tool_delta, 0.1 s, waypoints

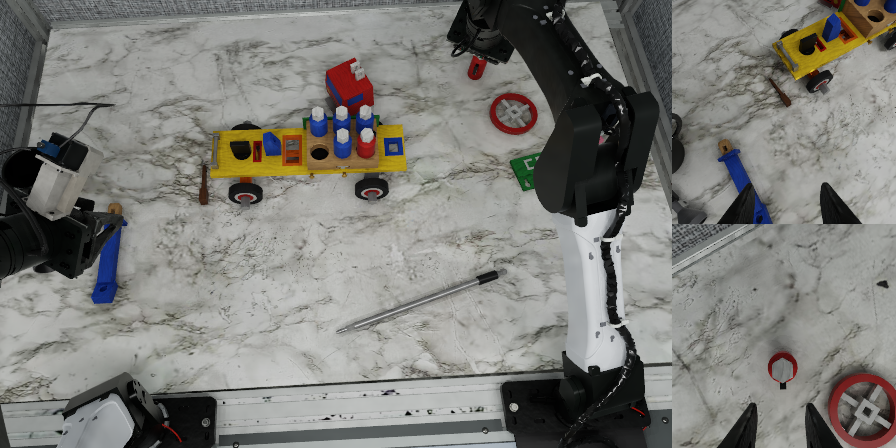R 241 689 606, 23 87 43, 88 0 -47, 32. L -298 579 250, 31 75 58, 88 0 -47, 43. Camera 790, -1 93 38, 100 1 0

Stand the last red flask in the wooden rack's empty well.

R503500497501501500501 L500500500501500500501
